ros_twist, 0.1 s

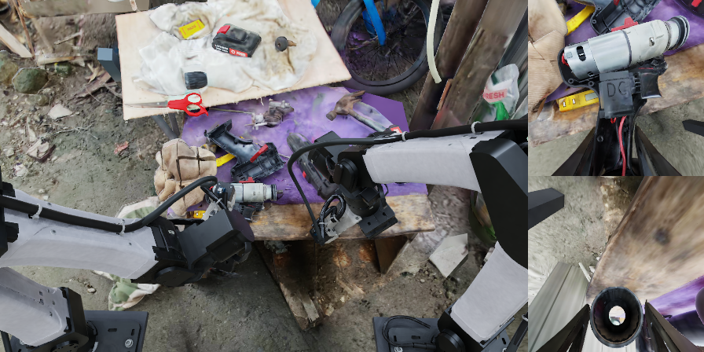R 251 -210 22, 19 -34 -92, 88 48 1, 64. L 198 85 23, 60 -15 -78, -28 -96 -2, 43. Camera -117 -5 703, 56 1 -83, 2 -100 0

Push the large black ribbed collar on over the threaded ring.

right_twist: {linear: {x: 0.016, y: 0.003, z: 0.018}, angular: {x: 0.77, y: 0.43, z: 0.03}}
right_gripper: {position: 0.065}
left_twist: {linear: {x: 0.000, y: 0.000, z: 0.000}, angular: {x: 0.00, y: 0.00, z: 0.00}}
left_gripper: {position: 0.000}
